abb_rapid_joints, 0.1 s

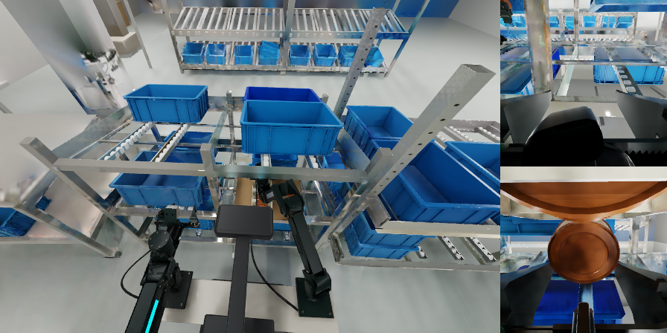R joints 23 153 88 48 23 6, 609 -71 81, 97 0 -25, 0 100 0, 71. L joints 0 3 0 -3 1 -1, 245 255 259, 100 -3 -9, 3 100 -1, 84. Camera -113 -30 951, 65 3 -76, 5 -100 0
T_ROB_R: MoveAbsJ [22.8,152.9,88.4,48.3,23.0,5.7], vmax, fine, tool0;
T_ROB_R: g_MoveTo 71.1;
T_ROB_L: MoveAbsJ [0.3,3.0,0.0,-2.5,1.3,-0.5], vmax, fine, tool0;
T_ROB_L: g_MoveTo 83.8;

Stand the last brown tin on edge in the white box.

T_ROB_R: MoveAbsJ [22.9,156.2,88.0,50.5,23.0,5.6], vmax, fine, tool0;
T_ROB_R: g_MoveTo 46.4;
